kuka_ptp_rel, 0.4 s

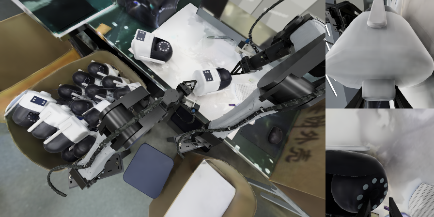R joints -52 117 101 -81 -14 -53, 256 -491 110, 12 23 -97, 3 -97 -23, 27. L joints -62 139 62 76 4 91, 260 -281 66, 41 -91 -1, 0 1 -100, 41. Camera 56 -6 558, 23 -18 -96, -26 -96 12

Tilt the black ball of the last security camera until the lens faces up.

R: PTP_REL {A1 4.33, A2 -2.74, A3 -3.15, A4 -1.47, A5 3.82, A6 5.10}
R: GRIP(26.1)
L: GRIP(24.7)
